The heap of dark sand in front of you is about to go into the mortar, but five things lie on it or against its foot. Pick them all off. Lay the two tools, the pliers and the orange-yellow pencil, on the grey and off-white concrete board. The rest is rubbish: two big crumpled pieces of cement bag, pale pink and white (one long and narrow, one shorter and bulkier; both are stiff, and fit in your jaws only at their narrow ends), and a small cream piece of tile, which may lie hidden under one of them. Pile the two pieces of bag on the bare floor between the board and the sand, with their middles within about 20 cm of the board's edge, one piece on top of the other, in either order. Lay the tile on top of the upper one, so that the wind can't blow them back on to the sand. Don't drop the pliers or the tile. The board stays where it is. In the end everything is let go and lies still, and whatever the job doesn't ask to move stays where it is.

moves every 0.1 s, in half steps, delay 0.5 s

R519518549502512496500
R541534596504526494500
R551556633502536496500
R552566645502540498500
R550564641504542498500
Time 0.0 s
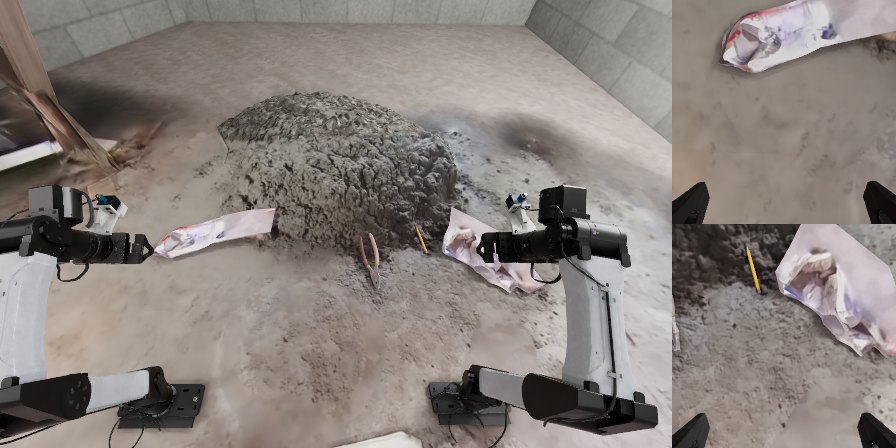C551 R603638348500587548600500501094 L380642346499589546600500502095

R549556637506544496500
R549548637508544496500
R549542637510544495500
R551546635510542495500
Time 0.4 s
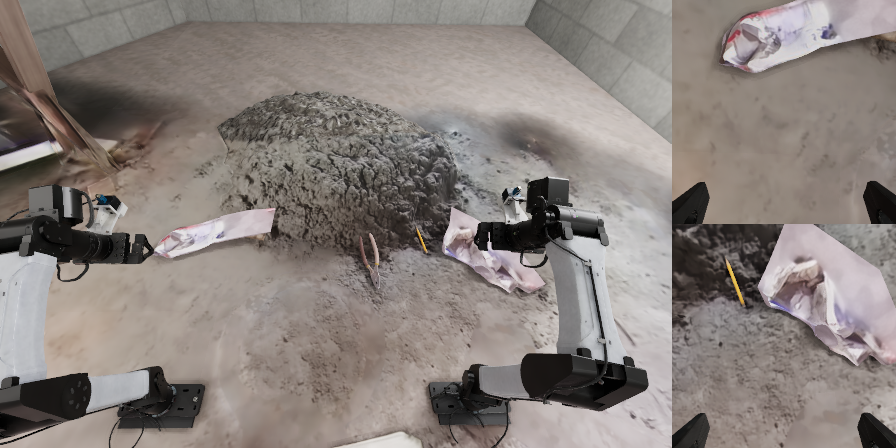C551 R608645361506589546600498490094 L380642346499589546600500502095

R549552631508542494500
R547556629506542496500
R545556625504542496500
R539536620514538497500
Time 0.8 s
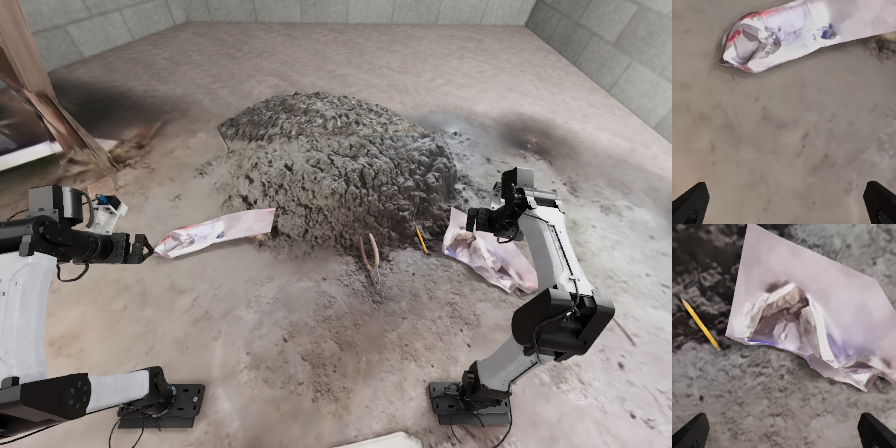C551 R614658379514591540596497473094 L380642346499589546600500502095

R534516608522536497500
R519502561516526497500
R508492529510516497500
R500496500500508498500
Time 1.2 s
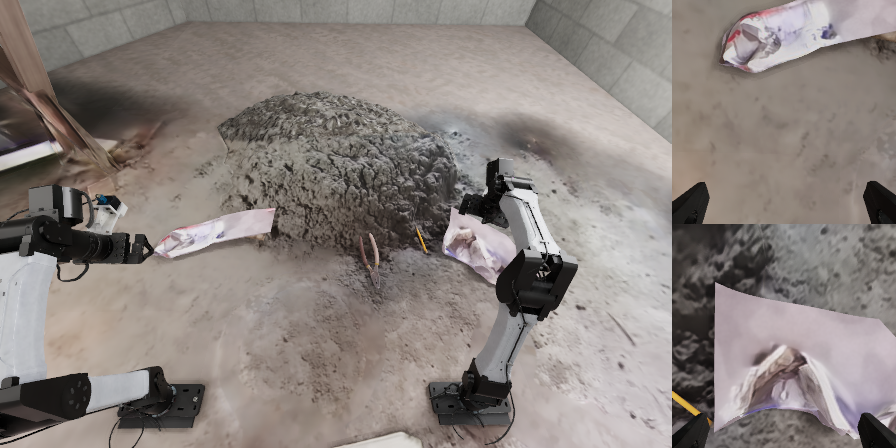C551 R623670403524590537588496453094 L380642346499589546600500502095

R496498498
R496498498
hold
R498506500
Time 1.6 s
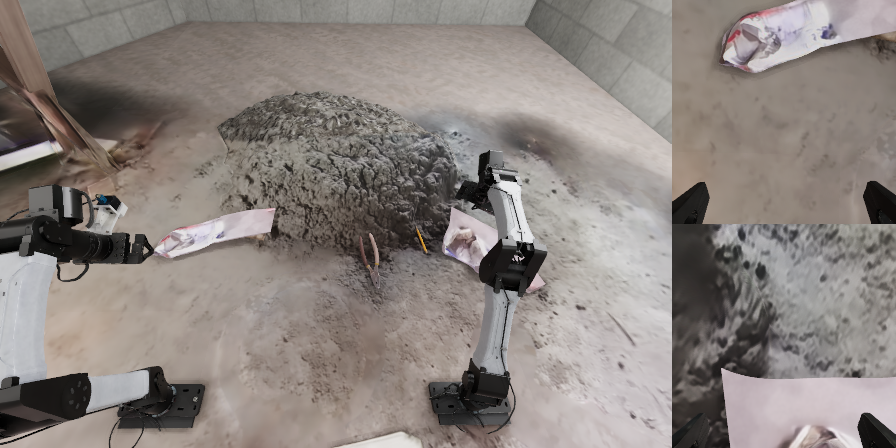C551 R629675420530585542580501440094 L380642346499589546600500502095

R498508498
R500508498
hold
hold
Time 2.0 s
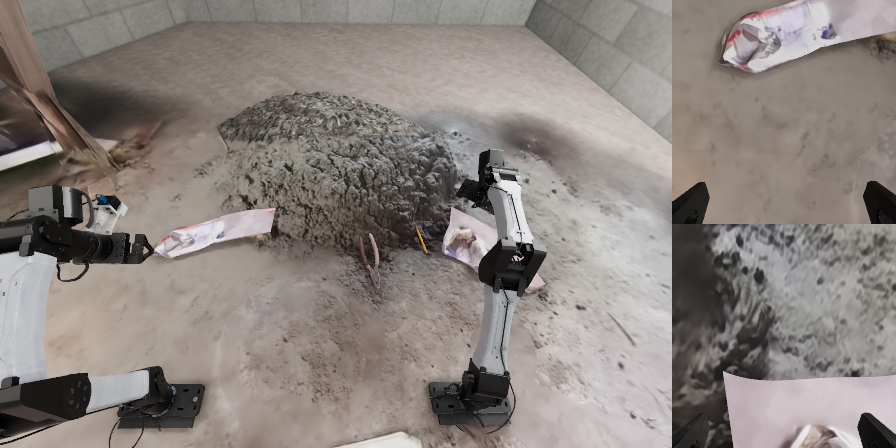C551 R629673420532585542579501438094 L380642346499589546600500502095

hold
R516520529510500495500
R535536560521502489500
R546568571521500487500
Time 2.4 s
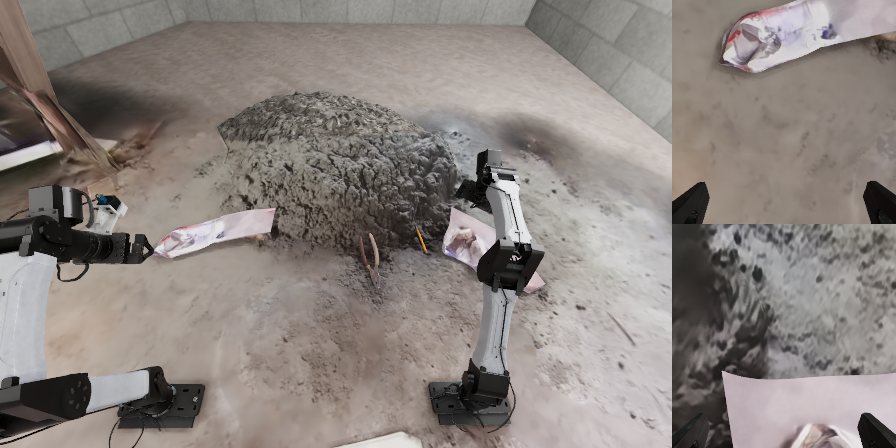C551 R628674420532585541578500438094 L380642346499589546600500502095

R556582575521500487500
R553592561511498489500
R556592545505500490500
R548564537502500494500
R542532536506498496500
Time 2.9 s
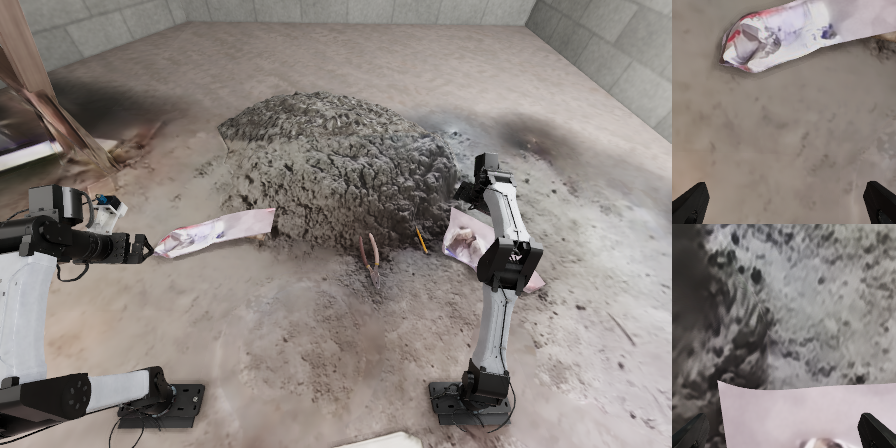C551 R630679423534584543578500437094 L380642346499589546600500502095

R515504511500496502500
R489504477489494509500
R468502460481490517500
R458498456479484521500
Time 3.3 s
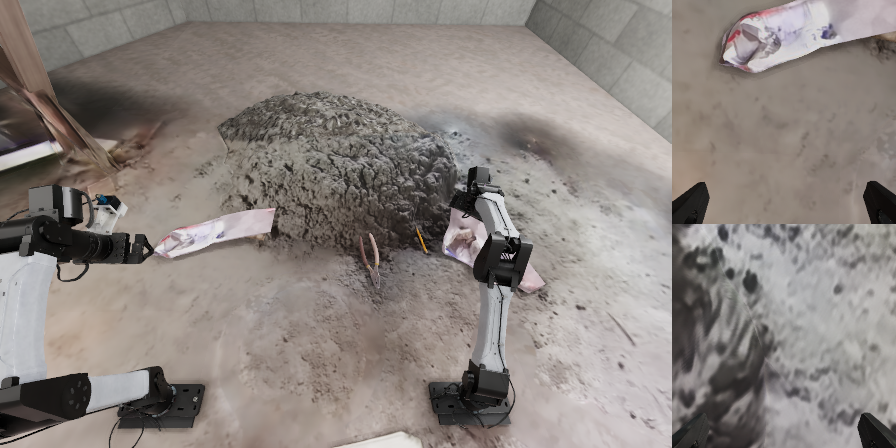C551 R635697430537582543578498437094 L380642346499589546600500502095

R449494443475480525500
R439494435471474526500
R428498422464470528500
R423500414460466530500
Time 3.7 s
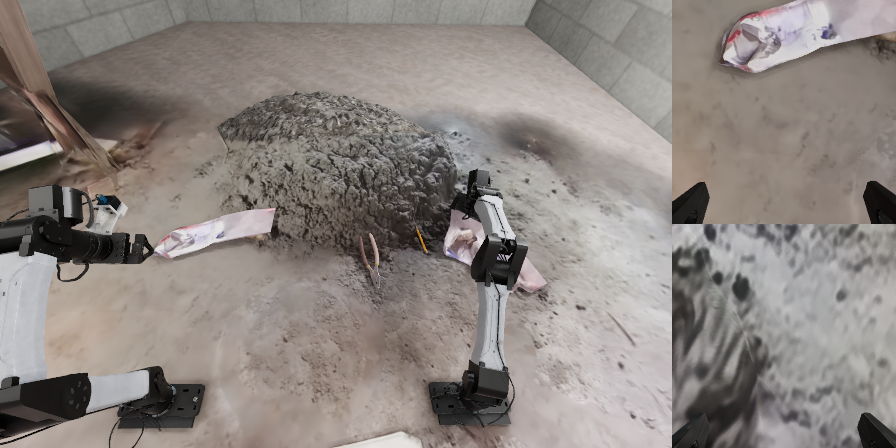C551 R637700432537582543578498437094 L380642346499589546600500502095

R419498403454464530500
R415494397450462531500
R419488405454460528500
R426486420463460524500
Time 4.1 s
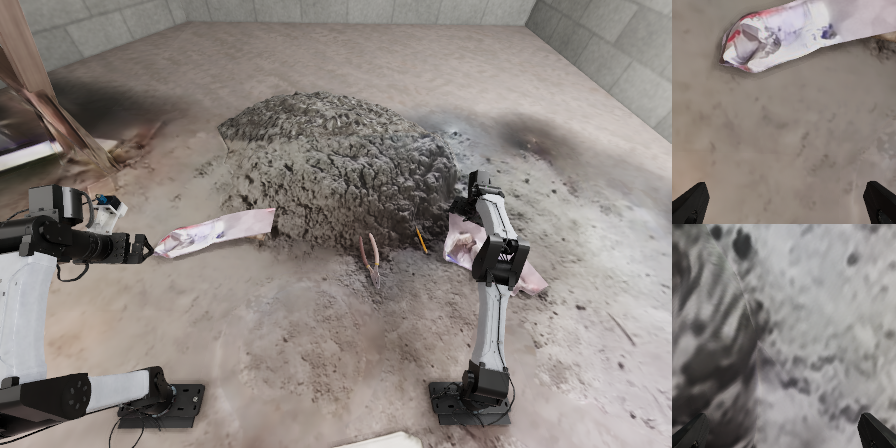C551 R633702426528589535581498442094 L380642346499589546600500502095

R438490425471458518500
R444484421475458513500
R443482407479456511500
R441482405486454507500
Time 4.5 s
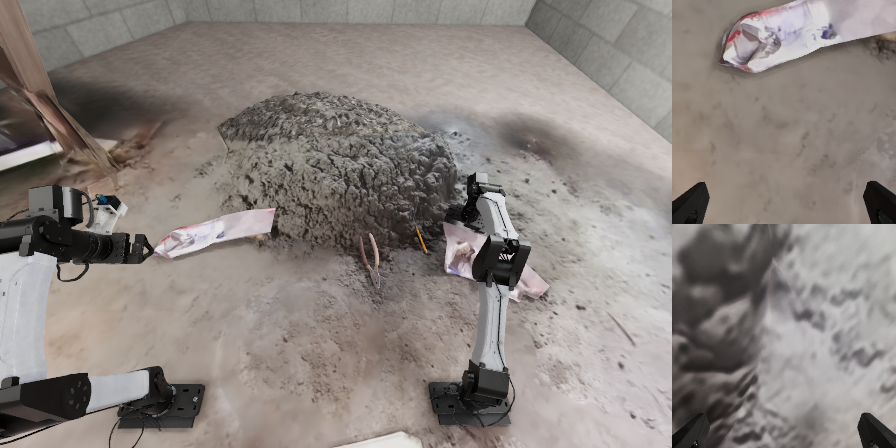C551 R624703415514597520589497454094 L380642346499589546600500502095

R449482407494454506500
R457482414502454504500
R467480416506456504500
R473482416506456504500
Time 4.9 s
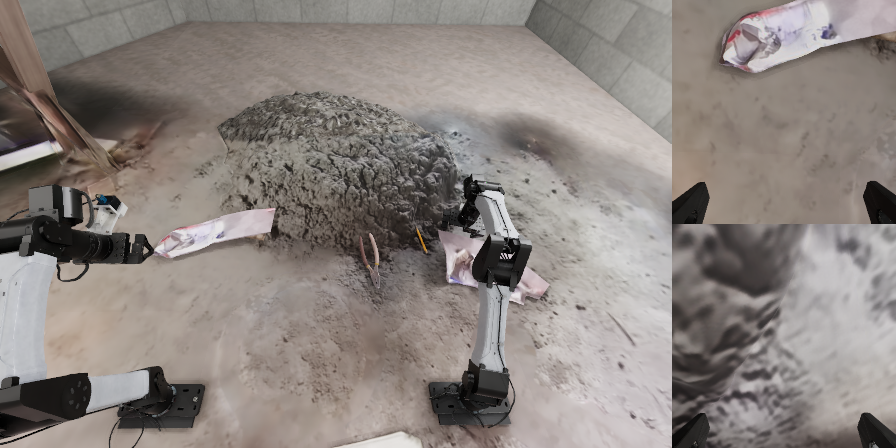C551 R617703406506599509595497470094 L380642346499589546600500502095

R477488413502458506500
R479494407498458506500
R479476451500468508500
R476456497504478508500
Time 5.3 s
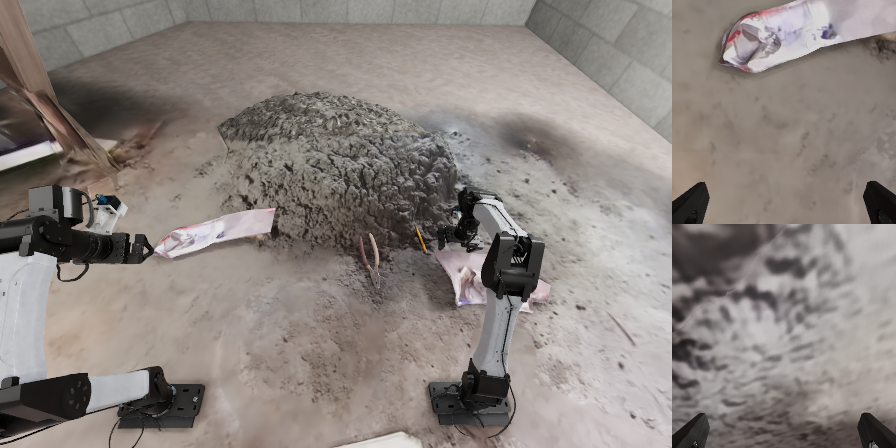C551 R609704388503600500599497490094 L380642346499589546600500502095

R467440552514484509489
R454432580518486509489
R435450587517486511472
R424474580511484513478
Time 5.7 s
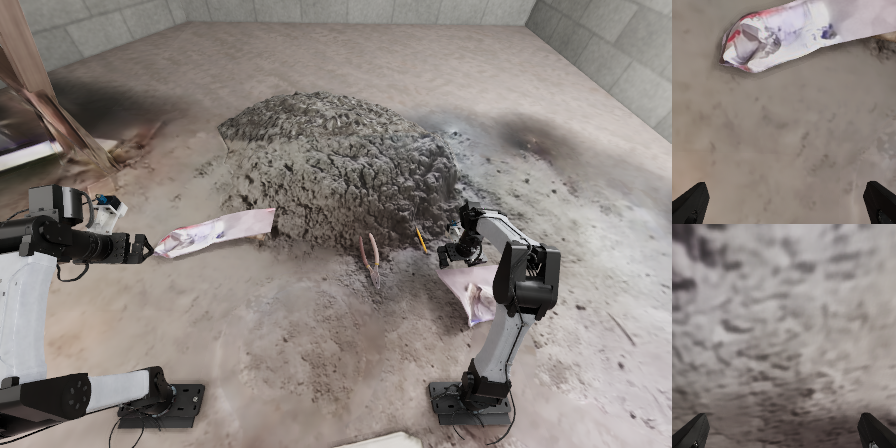C551 R607704373503600497600497509094 L380642346499589546600500502095

R418486574509486515467
R420484580511488515478
R432490568511492513479
R445498553509494511490
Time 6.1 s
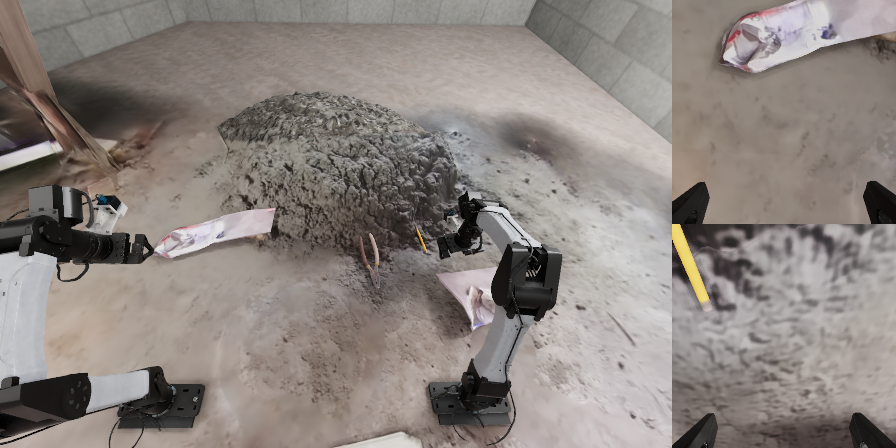C551 R603695382503600507599496516079 L380642346499589546600500502095

R467504524503498510495
R481502509501498510500
R490496503502500508500
R490494503502500508500
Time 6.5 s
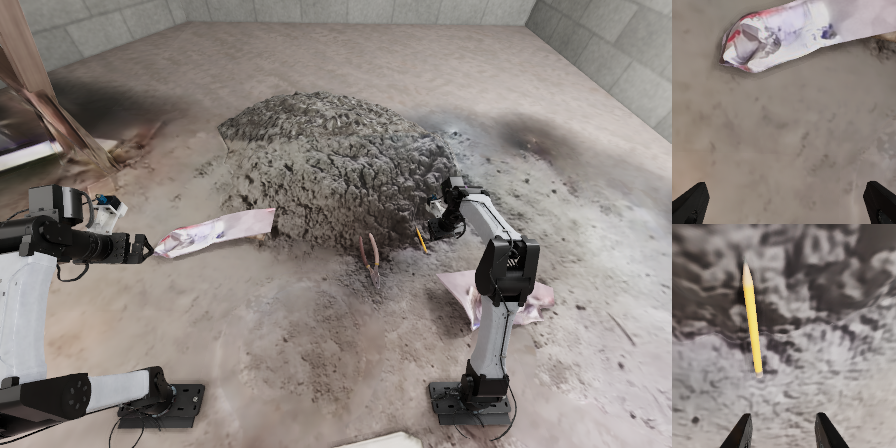C551 R593693395500599515597496524041 L380642346499589546600500502095

R492494504502500508500
R492494504502500508500
R494494504502500506500
R496494504
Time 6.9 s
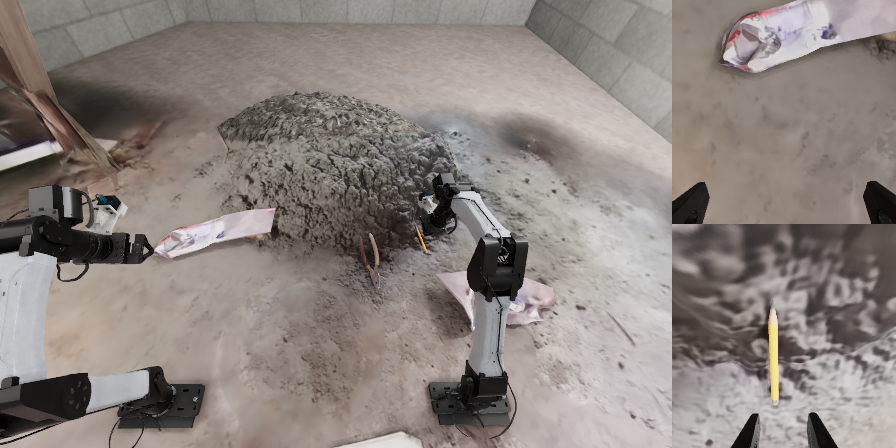C551 R587693401499598518597497526031 L380642346499589546600500502095

R498496502
hold
hold
hold
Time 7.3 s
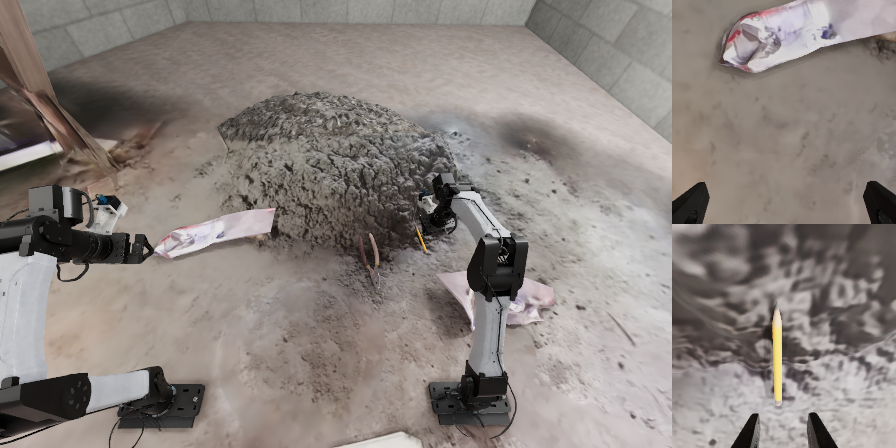C551 R586693401497598518597498526031 L380642346499589546600500502095

hold
R499516512504500500500
R497534524508500500500
R495554526506500500500
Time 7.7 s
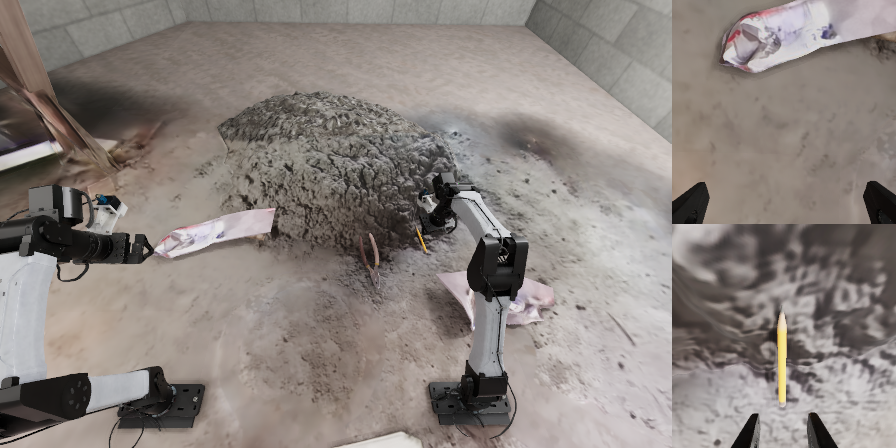C551 R586693402495598518597500526031 L380642346499589546600500502095

R495570518
R495572510
R496566504
R494554502498500500500
R494548502496500500500
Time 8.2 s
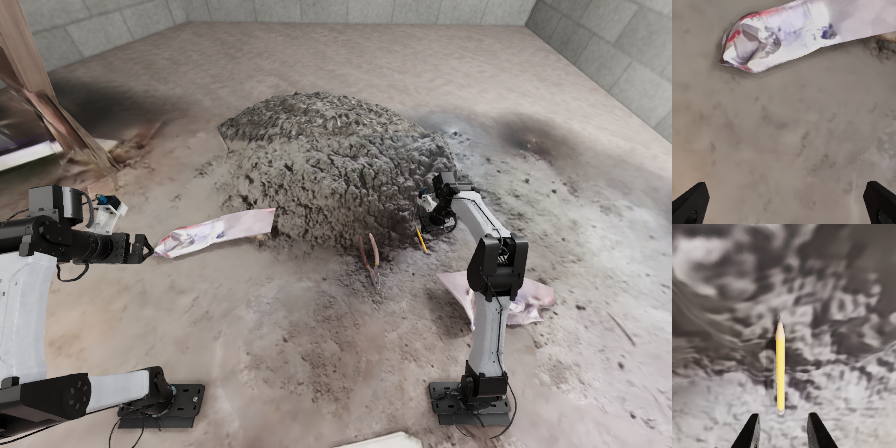C551 R586694404495598521597499526031 L380642346499589546600500502095

R494538500
R494530496
R494520496
R494514496
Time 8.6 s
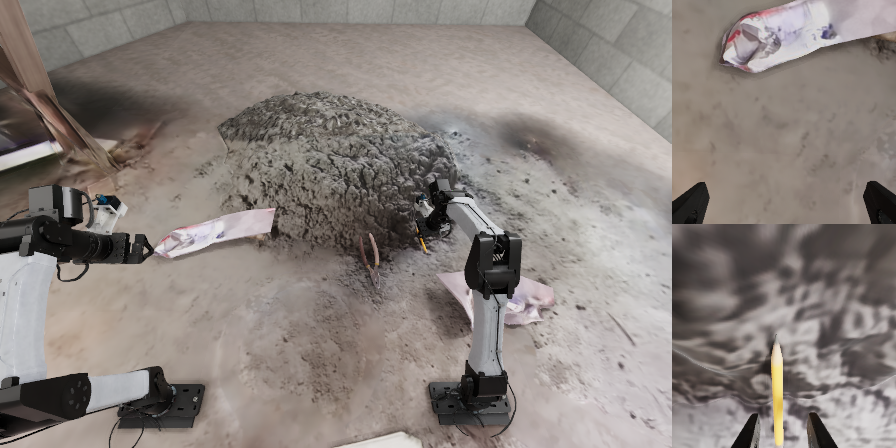C551 R585702405495598521597499525031 L380642346499589546600500502095

R494514494498498500469
R494514494498498500469
R494514494498498500490
R496514494
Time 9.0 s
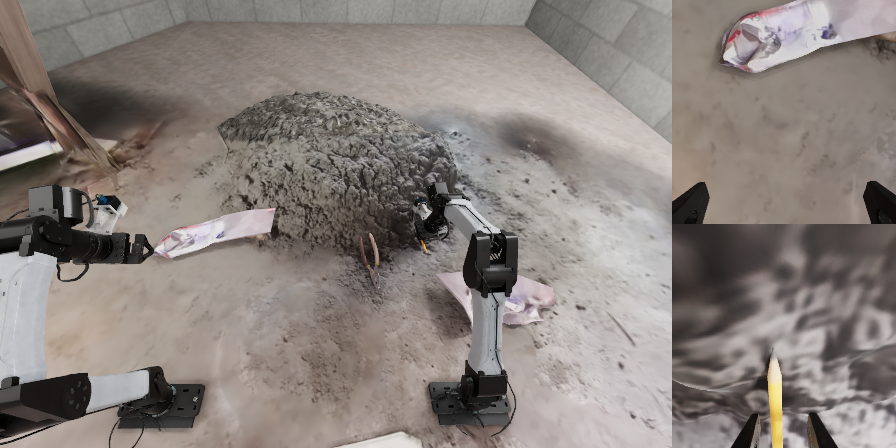C551 R585706406495598520597500525031 L380642346499589546600500502095

R496514494
R496514494
R497492484496498500498
R497468474494498500498
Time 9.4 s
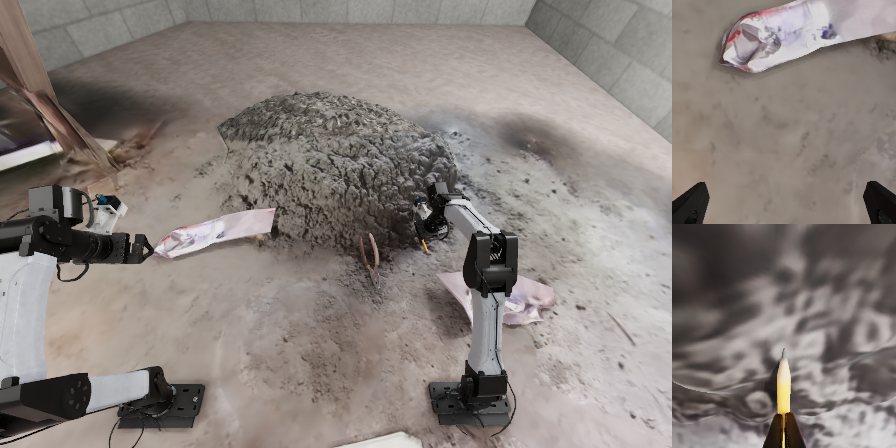C551 R585706406495598521597500525003 L380642346499589546600500502095

R498442458
R499416444
R501402442502498500500
R500500500500500500500
R500500500
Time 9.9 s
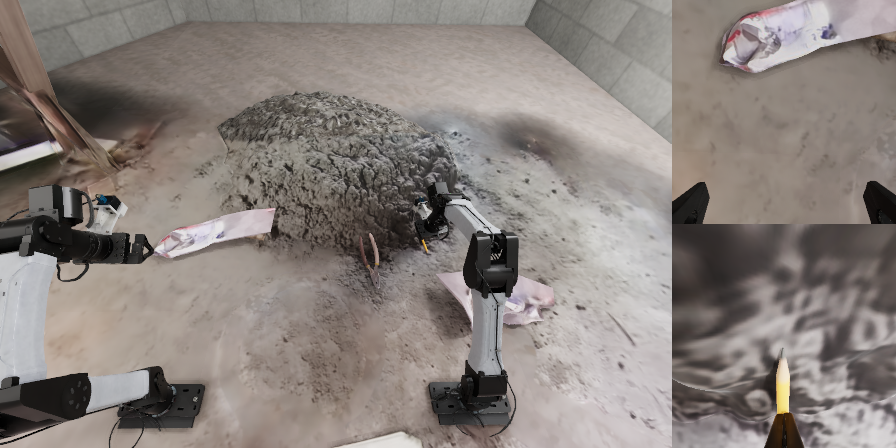C551 R585706406495598521597499525001 L380642346499589546600500502095

R500518504
R500500494
R500488496
R500488496
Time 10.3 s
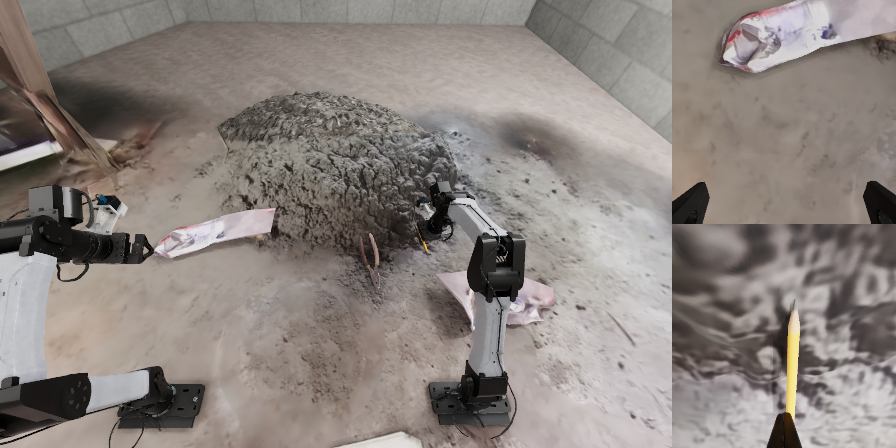C551 R585700400495598518597500525000 L380642346499589546600500502095

R500488496500500500530
R500488496500500500530
R500488496500500500519
R500488496
